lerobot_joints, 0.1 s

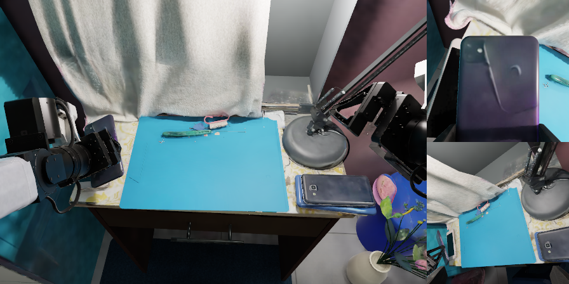R joints 4 65 57 -35 -19 35, 327 -154 240, 67 37 -64, -14 -78 -61, 95. L joints 15 87 41 -5 13 -15, 369 289 76, 65 -6 -76, 30 -89 33, 73. Camera 46 38 581, 59 4 -81, 6 -100 -1
{"right_j1.pos": 3.6, "right_j2.pos": 64.8, "right_j3.pos": 57.2, "right_j4.pos": -34.9, "right_j5.pos": -19.2, "right_j6.pos": 34.9, "right_grip.pos": 100, "left_j1.pos": 14.9, "left_j2.pos": 87.4, "left_j3.pos": 41.3, "left_j4.pos": -5.3, "left_j5.pos": 13.2, "left_j6.pos": -15.3, "left_grip.pos": 77}

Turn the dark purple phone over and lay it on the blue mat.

{"right_j1.pos": 5.8, "right_j2.pos": 66.3, "right_j3.pos": 51.5, "right_j4.pos": -20.3, "right_j5.pos": -24.7, "right_j6.pos": 44.7, "right_grip.pos": 100, "left_j1.pos": 13.5, "left_j2.pos": 82.5, "left_j3.pos": 39.2, "left_j4.pos": 0.2, "left_j5.pos": 20.0, "left_j6.pos": -23.8, "left_grip.pos": 65}
